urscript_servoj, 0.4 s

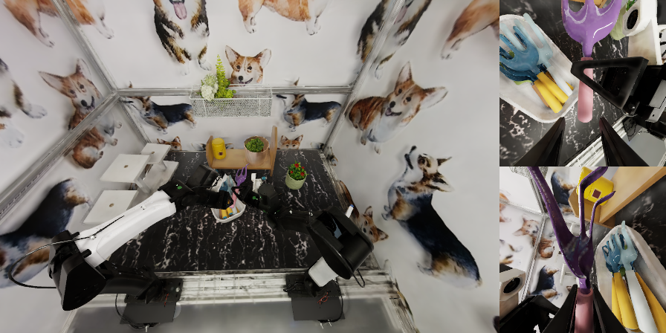R joints 33 93 37 45 -20 69, 343 -3 165, 58 79 -20, 12 -33 -94, 19. L joints -39 87 73 -43 11 -29, 275 31 184, 28 -49 -83, -31 -86 40, 45. Camera -50 -55 790, 65 -2 -76, -3 -100 0
servoj([0.5728, 1.6259, 0.6471, 0.7913, -0.3505, 1.2081]) # right
rq_move(201) # right
servoj([-0.6852, 1.5166, 1.2723, -0.7441, 0.1978, -0.4995]) # left
rq_move(126) # left

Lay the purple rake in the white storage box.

servoj([0.5768, 1.6356, 0.6388, 0.8249, -0.3535, 1.2134]) # right
rq_move(255) # right
servoj([-0.6816, 1.5205, 1.2706, -0.7271, 0.2104, -0.4923]) # left
rq_move(124) # left
